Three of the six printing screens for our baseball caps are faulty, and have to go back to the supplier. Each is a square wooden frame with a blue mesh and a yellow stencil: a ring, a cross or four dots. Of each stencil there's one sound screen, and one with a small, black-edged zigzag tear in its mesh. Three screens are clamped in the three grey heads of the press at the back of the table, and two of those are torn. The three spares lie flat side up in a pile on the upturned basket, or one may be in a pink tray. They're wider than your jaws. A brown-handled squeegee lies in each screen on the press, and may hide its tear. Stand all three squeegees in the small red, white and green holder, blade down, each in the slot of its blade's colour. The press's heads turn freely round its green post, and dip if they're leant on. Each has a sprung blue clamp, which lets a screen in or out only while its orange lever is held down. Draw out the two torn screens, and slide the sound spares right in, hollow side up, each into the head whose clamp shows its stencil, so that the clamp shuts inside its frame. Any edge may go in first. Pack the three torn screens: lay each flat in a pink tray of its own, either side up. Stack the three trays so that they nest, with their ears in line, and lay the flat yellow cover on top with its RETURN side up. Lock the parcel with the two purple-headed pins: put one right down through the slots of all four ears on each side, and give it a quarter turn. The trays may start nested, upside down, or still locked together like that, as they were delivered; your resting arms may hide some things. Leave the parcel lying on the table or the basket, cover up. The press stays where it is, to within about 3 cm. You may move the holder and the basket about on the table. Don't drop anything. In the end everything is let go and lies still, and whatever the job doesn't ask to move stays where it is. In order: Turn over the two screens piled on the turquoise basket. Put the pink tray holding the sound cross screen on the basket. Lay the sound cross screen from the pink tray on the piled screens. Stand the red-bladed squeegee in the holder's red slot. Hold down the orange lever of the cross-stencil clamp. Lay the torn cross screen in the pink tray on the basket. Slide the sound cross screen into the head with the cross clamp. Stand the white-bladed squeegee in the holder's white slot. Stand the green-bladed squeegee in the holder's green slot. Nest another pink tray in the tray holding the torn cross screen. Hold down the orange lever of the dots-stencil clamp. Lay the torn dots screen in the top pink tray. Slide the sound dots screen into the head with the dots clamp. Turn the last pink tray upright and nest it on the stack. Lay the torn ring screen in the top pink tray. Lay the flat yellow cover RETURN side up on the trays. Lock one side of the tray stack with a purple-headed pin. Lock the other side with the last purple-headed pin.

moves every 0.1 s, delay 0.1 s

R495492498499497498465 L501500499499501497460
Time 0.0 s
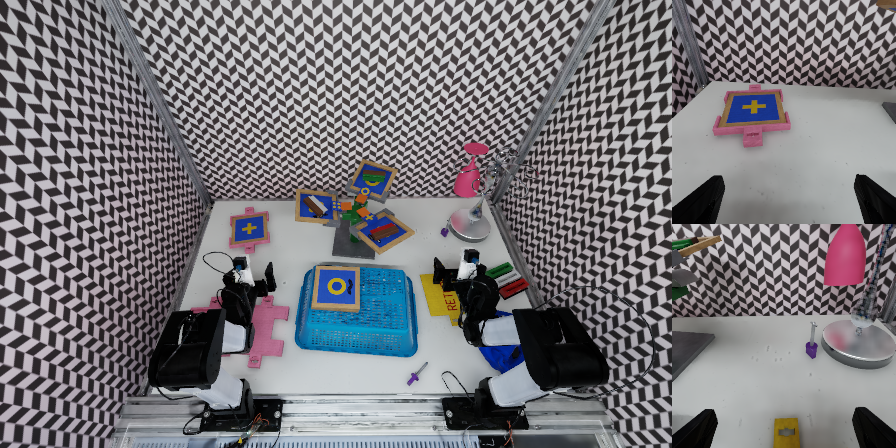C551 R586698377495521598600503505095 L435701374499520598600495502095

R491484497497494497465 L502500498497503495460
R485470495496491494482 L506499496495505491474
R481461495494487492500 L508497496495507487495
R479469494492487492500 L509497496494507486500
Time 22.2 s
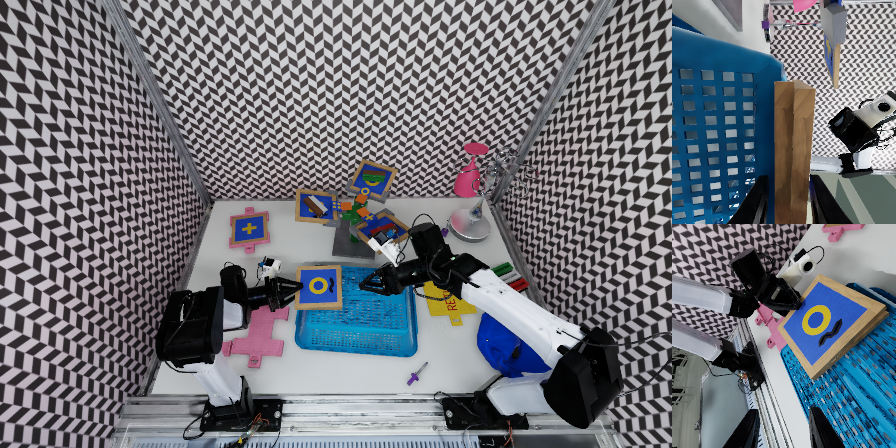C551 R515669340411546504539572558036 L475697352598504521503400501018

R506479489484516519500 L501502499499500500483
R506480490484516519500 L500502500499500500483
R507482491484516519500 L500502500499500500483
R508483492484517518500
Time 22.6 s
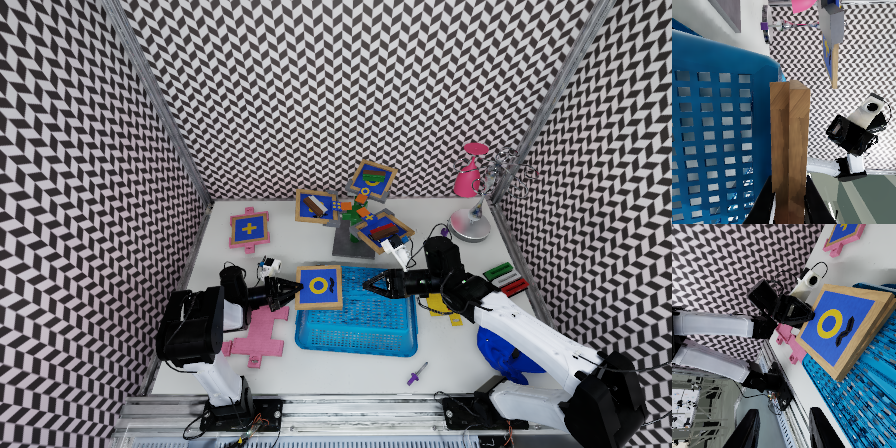C551 R516666337406530513533585540036 L475697352598504522503400501018

R508484494485519518500
R508485494485519518500
R508486495485519518500
R510488498485520518500
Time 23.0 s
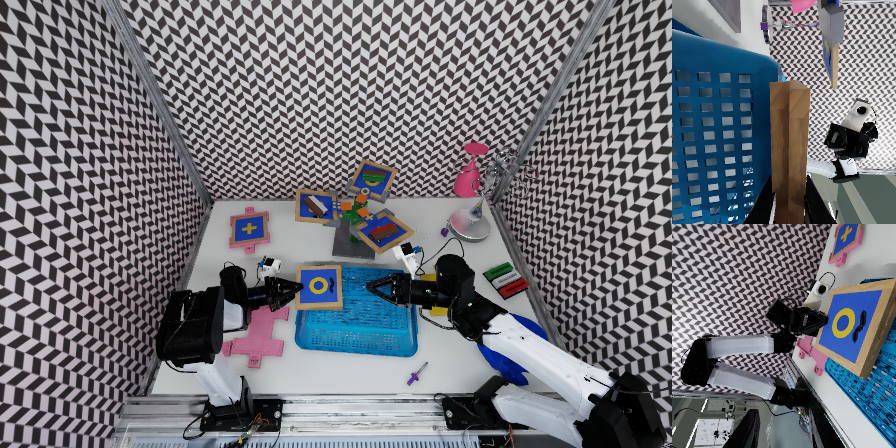C551 R517663335404517524523595523036 L475697352598504522503400501018

R510489499485521518500
R511493499485520518500
R512495500485520517500
R513498502488518514500
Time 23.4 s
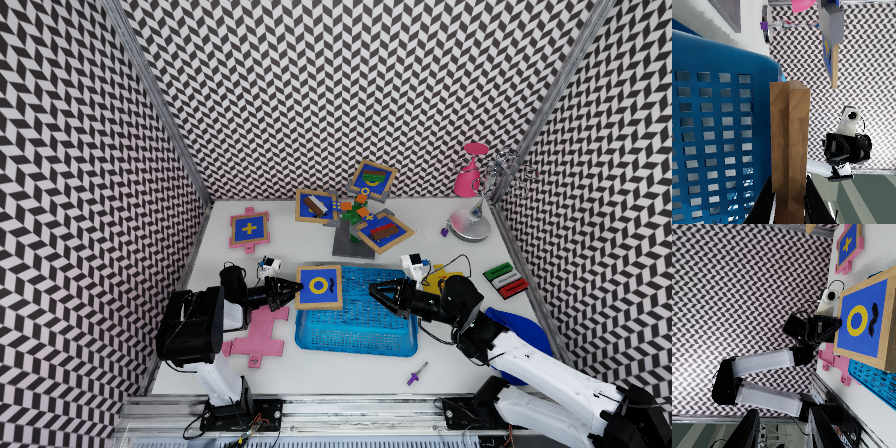C551 R518662333407506537510599507036 L475697352598504521503400501018

R512500503491515511500
R511500505494512507500
R509501504496508504500
R508501502497506502500
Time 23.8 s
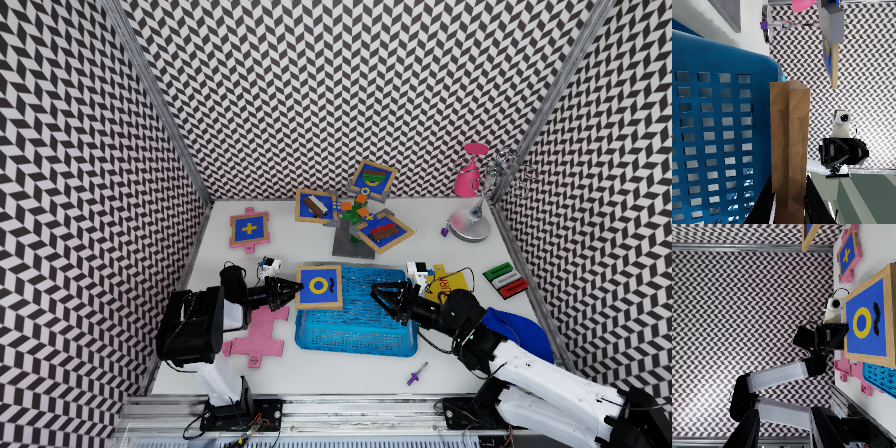C551 R519661333411501546501600500036 L475697352598504521503400501018

R507503500498504501500
R507504499499503500500
R505504499
R503504499
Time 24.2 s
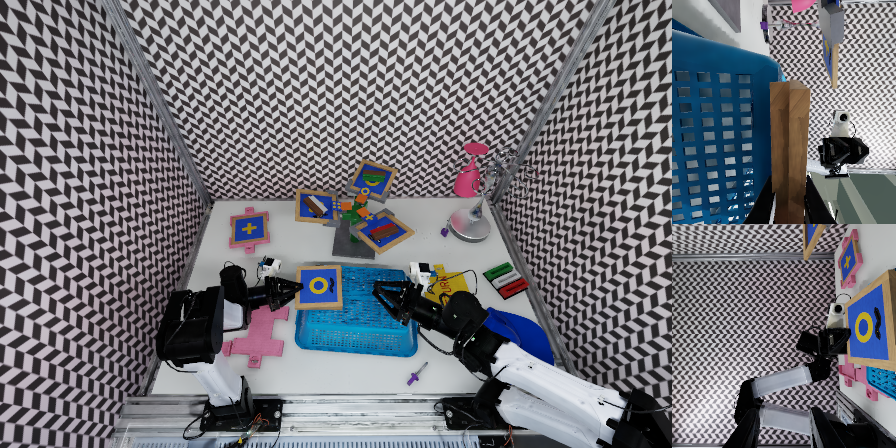C551 R521661333412500548499600500036 L475697352598504521503400501018

R501504500
R501505499
R500504499
R500504499
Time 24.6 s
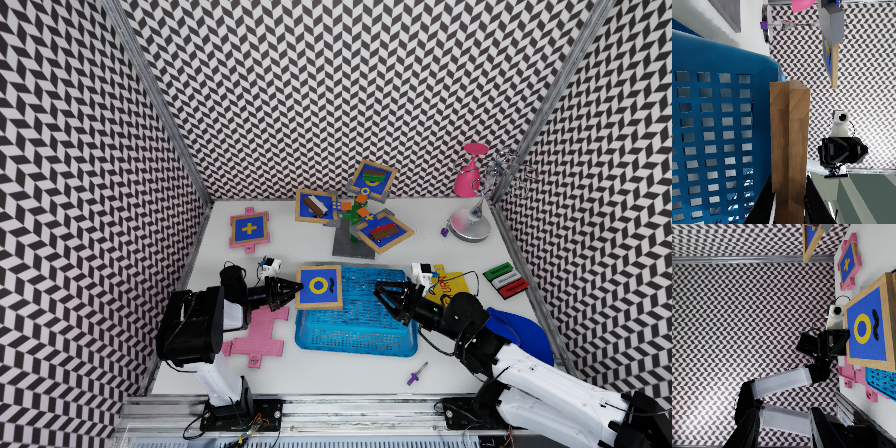C551 R521661333413500549500600499036 L475697352598504521503400501018

hold
hold
hold
hold
